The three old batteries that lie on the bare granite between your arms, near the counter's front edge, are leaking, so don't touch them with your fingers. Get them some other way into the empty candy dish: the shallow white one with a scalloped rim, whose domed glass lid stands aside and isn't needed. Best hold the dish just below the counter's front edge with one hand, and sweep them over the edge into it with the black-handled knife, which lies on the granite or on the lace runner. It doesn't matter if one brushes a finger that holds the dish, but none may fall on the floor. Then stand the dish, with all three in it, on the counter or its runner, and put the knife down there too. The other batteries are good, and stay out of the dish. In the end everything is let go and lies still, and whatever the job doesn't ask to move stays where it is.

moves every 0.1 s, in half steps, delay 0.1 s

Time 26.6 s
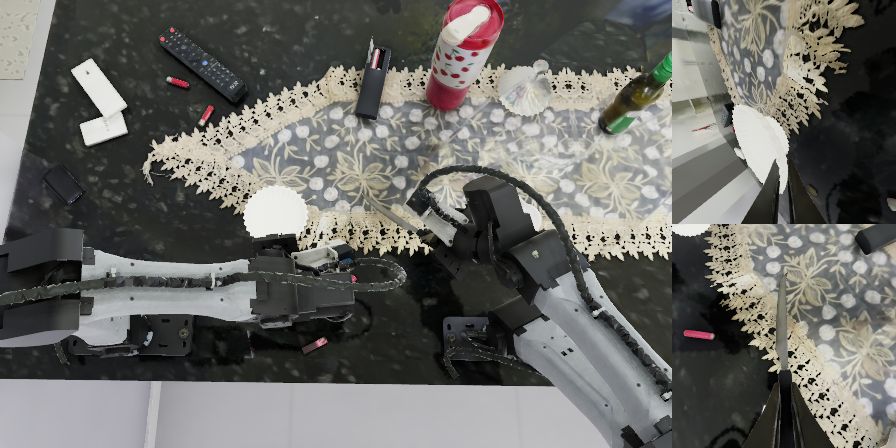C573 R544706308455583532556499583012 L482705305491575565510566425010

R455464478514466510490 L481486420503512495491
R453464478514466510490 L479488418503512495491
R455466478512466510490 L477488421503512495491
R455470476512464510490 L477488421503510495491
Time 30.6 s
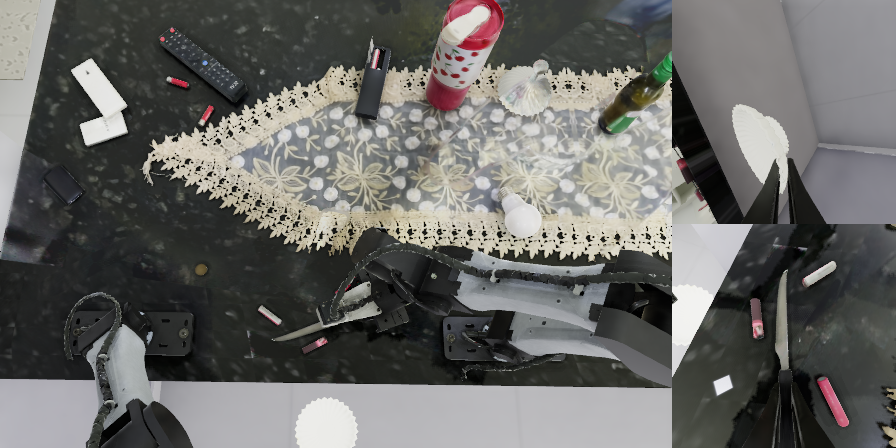C573 R513720280446582481463497593012 L499738222528580553471560425010

R511506502500500490490 L516488509509506494491
R511504502500500490490 L514486510509506494491
R513504504502500489490 L512486510509504494491
R513506502502500489490 L512486512511504494491
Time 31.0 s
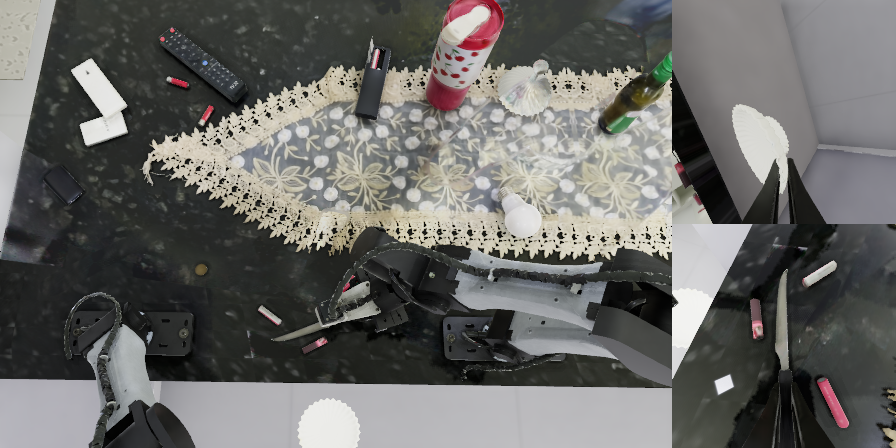C573 R513720280447583481463498593012 L500738222529580553470560425010

R513506502502500491490 L510486510509504496491
R511508502501502494490 L508490509508502497491
R511508502501502494490 L503494506
R511508502 L499496504
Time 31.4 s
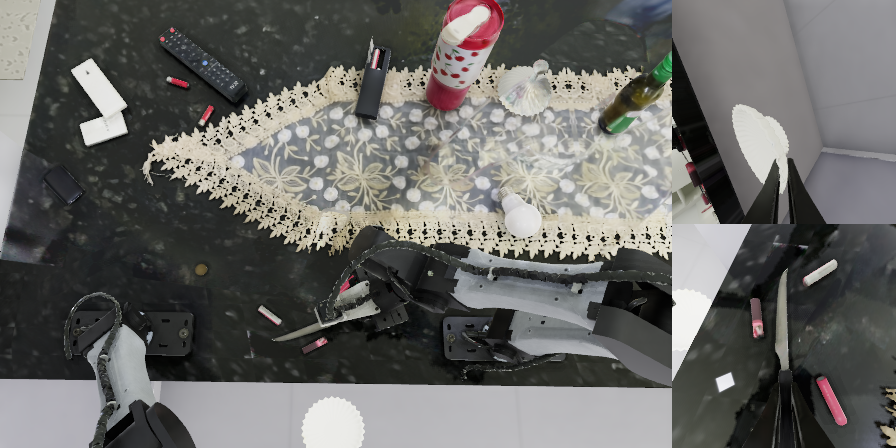C573 R513719280448583481462498593012 L501737223532578555471563428010

R508508501 L496498503
R508506501
R506506501
R504504501
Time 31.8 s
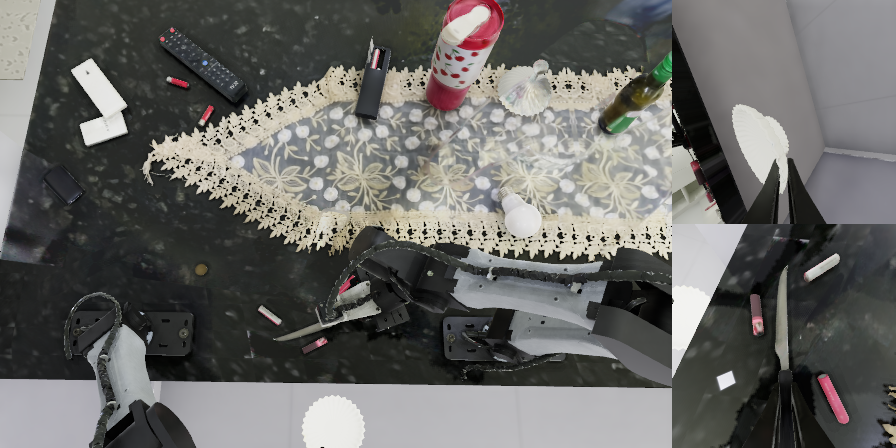C573 R514720280450584481463499593012 L501736224532577556471564429010

hold
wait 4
L502500510
L504500522498500502491
R499500496 L505500536
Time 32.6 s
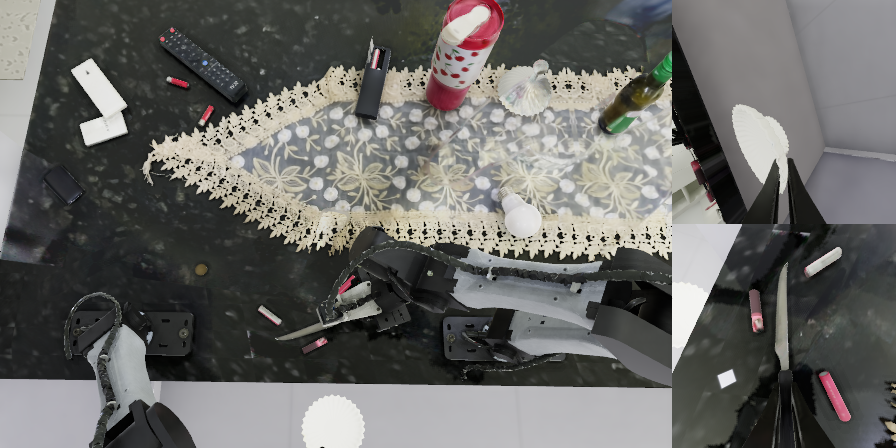C573 R515720280451585481463499593012 L501737224532577556471564429010

R501500492 L502498544
R505500481 L504490542
R507500472 L510482533493504495491
R510500466 L515476518491504494491
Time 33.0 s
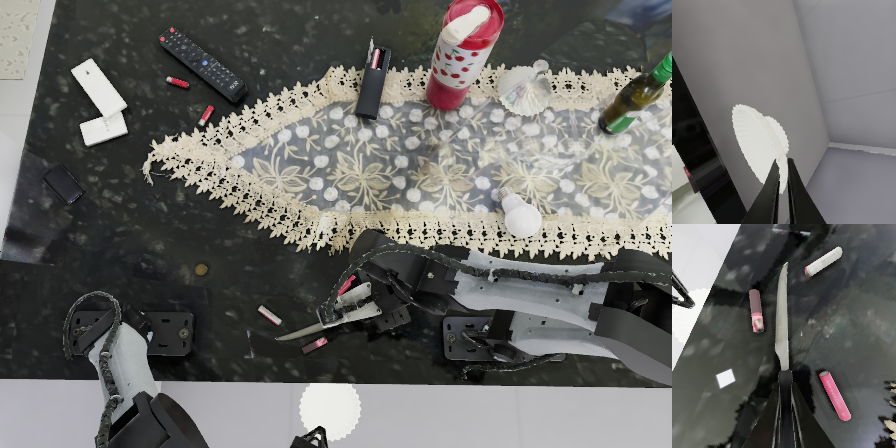C573 R515720280451585483463497593012 L500739232527576559469565430010

R511500461494500501490 L516478509490504492491
R510500457492498501490 L514482501493504493491
R512500455490498502490 L510484498495504493491
R514500453488498500490 L509482496495504493491
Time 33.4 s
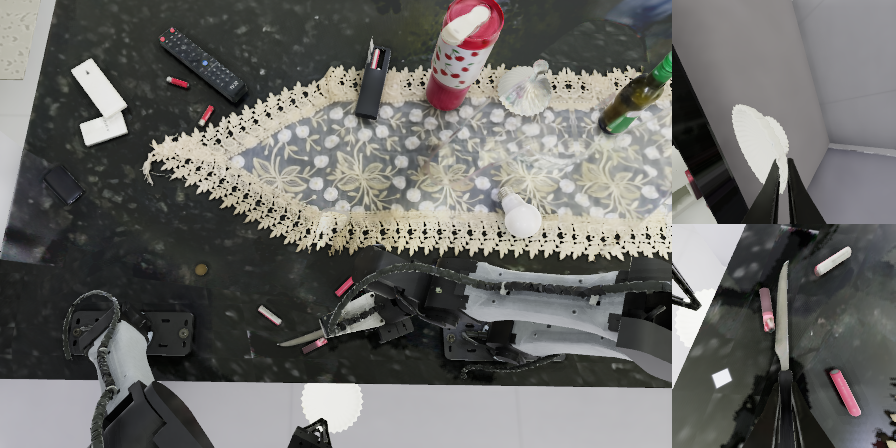C573 R516720277451586487464493593012 L501739235528577557469564429010

R513500451488498500490 L508482497495504495491
R513500449486498501490 L508482497495502495491
R513500447486498501490 L509480496495502495491
R513500449486498501490 L508482497495502495491
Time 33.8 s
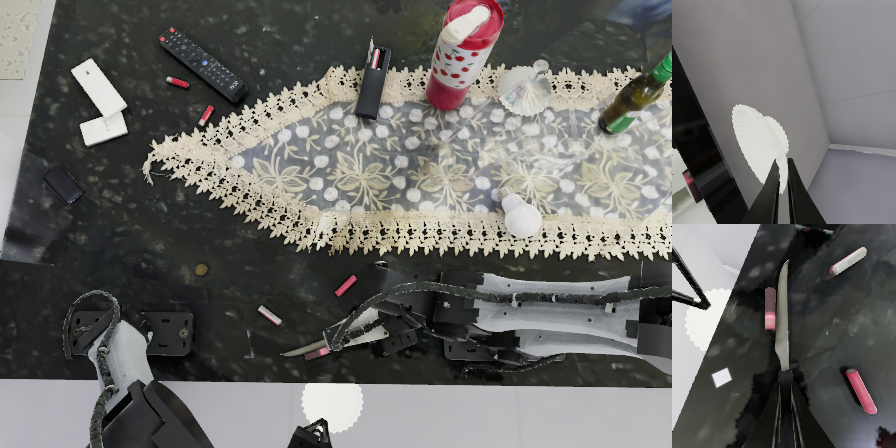C573 R517720273451586488464493593012 L501739235528577557469564429010

R513500447486498501490 L506490499
R513500447486498501490
R513500447484496501490
R513500447484496501490
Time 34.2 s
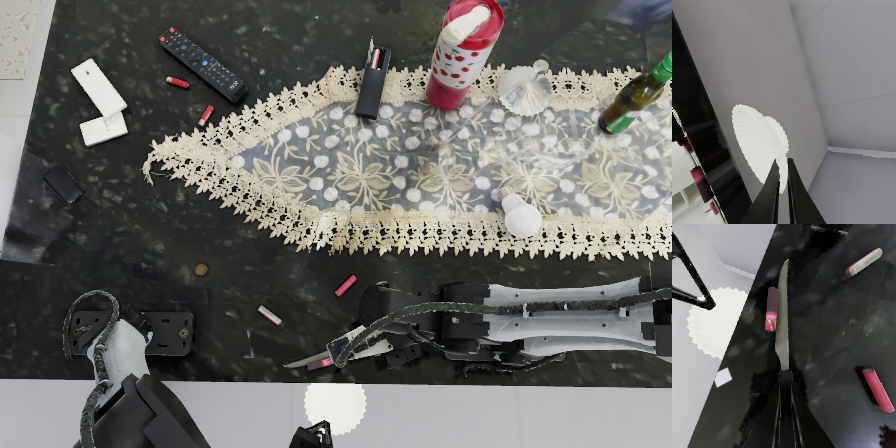C573 R519720268451587489464492593012 L502736234531578555470563428010

R513500447484498501490
R512498445484496501490
R512500445482498501490
R513498447482498501490
